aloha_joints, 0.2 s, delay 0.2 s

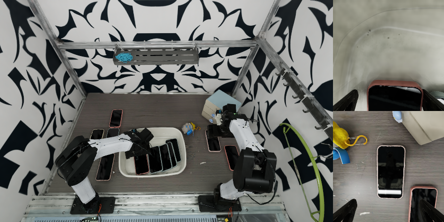R joints -8 86 66 -53 -4 -8, 321 -337 114, 28 3 -96, 2 -100 -3, 90. L joints -44 101 59 -41 -16 -57, 266 113 20, 27 11 -96, 25 -97 -3, 91. Camera -128 -42 885, 63 -1 -78, -2 -100 0
[-0.774, 1.759, 1.037, -0.709, -0.277, -0.994, 1.00, -0.139, 1.504, 1.145, -0.924, -0.063, -0.137, 0.99]

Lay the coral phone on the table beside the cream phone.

[-0.777, 1.770, 1.037, -0.706, -0.283, -0.997, 0.87, -0.139, 1.504, 1.145, -0.924, -0.063, -0.137, 1.00]
